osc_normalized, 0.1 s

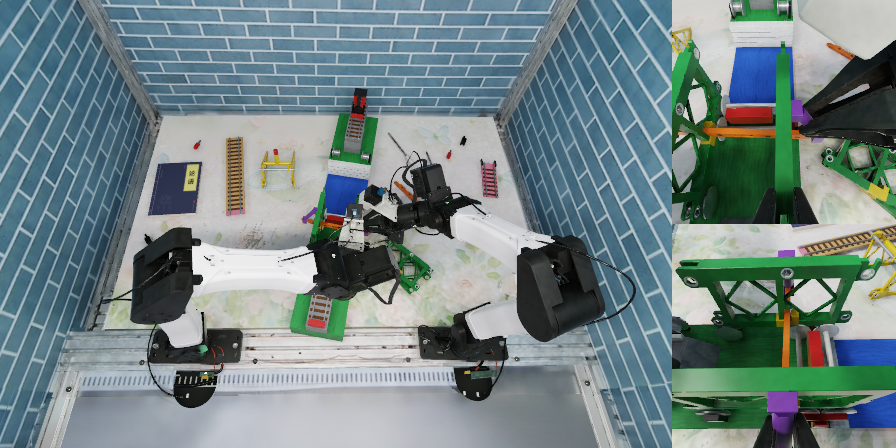R 256 -80 136, 14 82 -56, 98 -18 -3, 12. L 196 -42 162, 77 -14 -62, -18 -98 -1, 11. Camera -171 13 890, 49 -3 -87, -1 -100 2

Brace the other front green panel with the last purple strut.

[0.000, 0.000, 0.000, -0.004, -0.003, 0.002, 0.39, 0.004, 0.000, 0.000, -0.004, 0.002, 0.003, 1.00]
